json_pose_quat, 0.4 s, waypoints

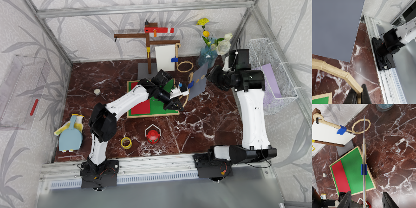R 306 -271 343, 59 20 -78, -39 -78 -50, 44. L 231 -142 201, -39 -77 -51, -89 17 43, 8. Camera -135 4 987, 45 -2 -89, -7 -100 -1
{"right": {"position": [0.306, -0.271, 0.343], "rotation": [0.194, -0.903, 0.272, -0.270], "gripper": 0.044}, "left": {"position": [0.231, -0.142, 0.201], "rotation": [0.475, 0.629, -0.598, 0.143], "gripper": 0.008}}

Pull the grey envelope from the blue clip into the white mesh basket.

{"right": {"position": [0.308, -0.270, 0.340], "rotation": [0.193, -0.904, 0.273, -0.267]}, "left": {"position": [0.231, -0.143, 0.203], "rotation": [0.481, 0.626, -0.598, 0.141], "gripper": 0.000}}
